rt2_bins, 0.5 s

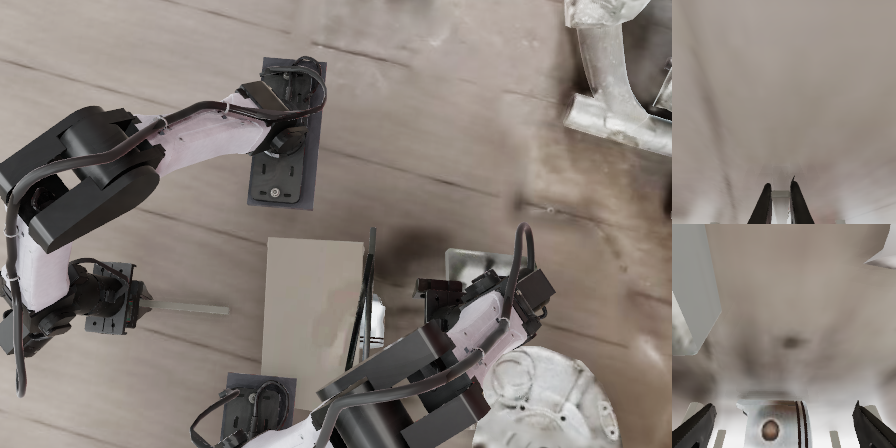R 224 -29 48, -31 -4 -95, 5 -100 3, 91. L -194 -24 19, 32 1 -95, 0 100 1, 11. Camera 105 -73 1089, -2 18 -98, 100 9 0

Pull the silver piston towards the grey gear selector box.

0 117 130 127 129 137 124 1 128 128 128 128 128 128 244
